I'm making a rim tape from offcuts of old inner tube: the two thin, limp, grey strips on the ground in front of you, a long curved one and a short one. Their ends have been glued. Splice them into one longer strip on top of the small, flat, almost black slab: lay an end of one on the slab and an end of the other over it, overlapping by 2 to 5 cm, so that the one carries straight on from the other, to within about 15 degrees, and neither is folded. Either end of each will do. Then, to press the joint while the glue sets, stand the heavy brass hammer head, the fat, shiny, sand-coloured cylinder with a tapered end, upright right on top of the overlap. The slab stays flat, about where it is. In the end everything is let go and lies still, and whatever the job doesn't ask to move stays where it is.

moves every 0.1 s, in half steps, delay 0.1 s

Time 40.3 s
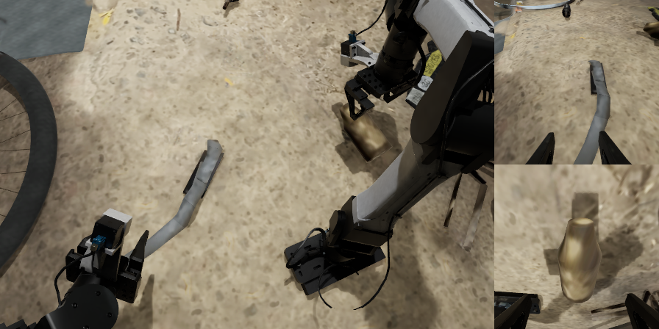C566 R593652344512597481586500551093 L480648279530545584594500466044

R509572488487502493500
R509570488490502491500
R510564492494502492500
R510556494500500494500
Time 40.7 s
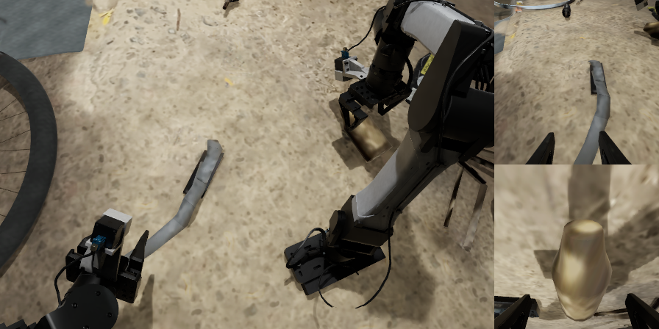C566 R594661342514595473587502550093 L480648279530545584594500466044

R508550494
R508544492
R508540492
R509534490
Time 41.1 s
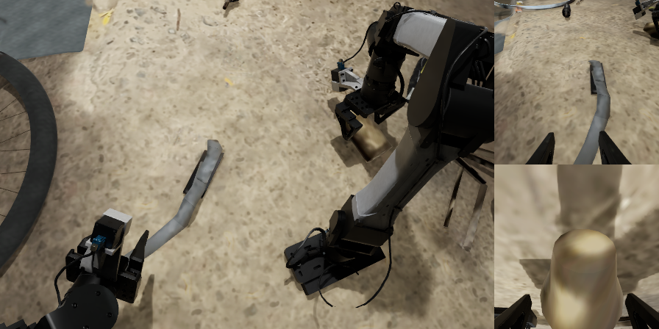C566 R595668340516595472587500549093 L480648279530545584594500466044

R507532487
R506524491
R503516497
R501510498
